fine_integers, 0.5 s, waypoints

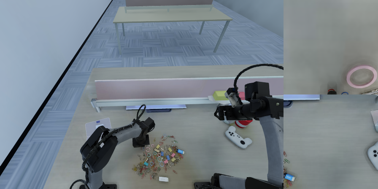R 272 -352 308, 48 0 -88, 0 -100 0, 93. L 238 73 14, -2 -3 -100, 5 -100 3, 0. Camera -70 63 839, 68 0 -73, -2 -100 -2
27227,-35242,30799,-30414,14,-7747,9320,23750,7293,1438,31128,801,-245,0

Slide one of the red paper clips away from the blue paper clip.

27219,-35226,30798,-30411,6,-7741,9320,24066,8460,1415,31431,604,-98,0
